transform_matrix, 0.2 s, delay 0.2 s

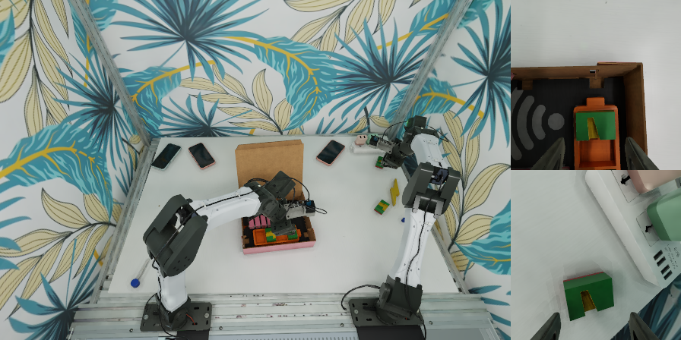R 559 -488 52, 42 4 -91, 77 -54 33, 58. L 247 -47 89, 2 -49 -87, -100 -7 1, 53. Camera -128 65 859, 62 0 -78, -2 -100 -2
right matrix: 0.474 0.775 0.419 0.559 0.843 -0.537 0.039 -0.488 0.255 0.334 -0.907 0.052; gripper: 0.058
left matrix: 0.068 -0.997 0.023 0.247 -0.867 -0.071 -0.494 -0.047 0.494 0.013 -0.869 0.089; gripper: 0.053

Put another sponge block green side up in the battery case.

right matrix: 0.472 0.773 0.424 0.566 0.844 -0.536 0.037 -0.487 0.256 0.341 -0.905 0.030
left gripper: 0.052
